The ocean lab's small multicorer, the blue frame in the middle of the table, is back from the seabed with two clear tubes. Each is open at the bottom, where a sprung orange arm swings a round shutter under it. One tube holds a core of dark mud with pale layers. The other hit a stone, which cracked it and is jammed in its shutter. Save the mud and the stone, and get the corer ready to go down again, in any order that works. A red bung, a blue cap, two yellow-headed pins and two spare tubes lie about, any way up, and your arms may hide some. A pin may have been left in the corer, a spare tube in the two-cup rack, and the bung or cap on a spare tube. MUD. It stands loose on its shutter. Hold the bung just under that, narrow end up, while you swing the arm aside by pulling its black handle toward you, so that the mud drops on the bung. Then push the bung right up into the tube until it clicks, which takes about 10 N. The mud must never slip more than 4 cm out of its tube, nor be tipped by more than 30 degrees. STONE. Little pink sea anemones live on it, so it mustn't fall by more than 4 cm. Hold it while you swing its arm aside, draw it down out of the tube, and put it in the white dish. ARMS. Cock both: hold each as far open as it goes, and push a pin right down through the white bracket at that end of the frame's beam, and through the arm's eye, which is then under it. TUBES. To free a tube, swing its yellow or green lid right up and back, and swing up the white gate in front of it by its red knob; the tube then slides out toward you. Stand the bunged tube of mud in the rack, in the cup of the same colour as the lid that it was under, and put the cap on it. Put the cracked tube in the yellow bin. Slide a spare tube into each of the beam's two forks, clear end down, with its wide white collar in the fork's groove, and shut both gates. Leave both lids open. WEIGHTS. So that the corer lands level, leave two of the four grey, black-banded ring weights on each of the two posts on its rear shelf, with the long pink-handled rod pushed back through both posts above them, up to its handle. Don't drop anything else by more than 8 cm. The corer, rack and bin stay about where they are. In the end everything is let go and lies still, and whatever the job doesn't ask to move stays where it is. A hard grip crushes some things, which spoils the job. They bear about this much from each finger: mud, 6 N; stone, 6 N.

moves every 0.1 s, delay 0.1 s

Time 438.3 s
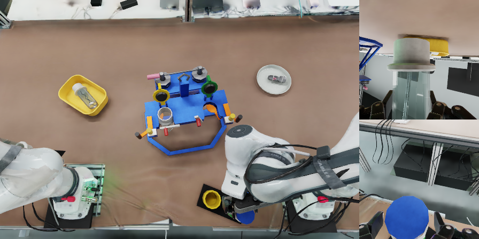C571 R556691222516571431403500477077e639567271 L326687291565516575424513563053e334586286

R503501500 L486471480495507493490
R503501500 L487472479494507493490
R503501500 L489471476493508492490
R503501500 L490466471493509491490
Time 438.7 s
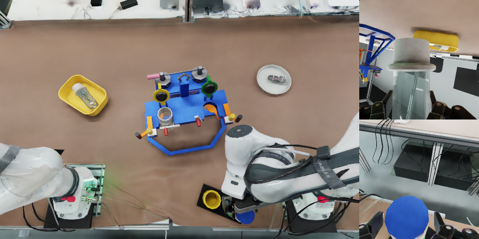C571 R556691222516571431403500476077e639567271 L325679284571513569430521568053e334585283

R503501500 L489472477494507493490
R501488506 L490466469492508492490
R499474511 L492459460489510490490
R499468515 L495457457488510490490e503491483
